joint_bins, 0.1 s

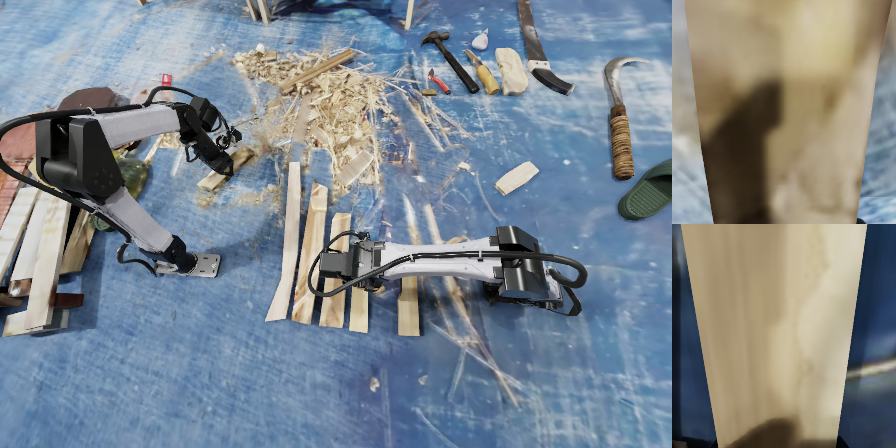R joints 90 134 108 -64 0 89, 1 -41 13, -1 -1 -100, 2 -100 1, 45. L joints -8 108 70 -53 0 25, 328 445 30, 0 0 -100, -54 -84 -1, 54. Camera -80 -6 716, 32 7 -94, 9 -100 -4

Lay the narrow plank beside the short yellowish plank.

128 128 128 128 128 128 0 128 125 133 123 128 128 38
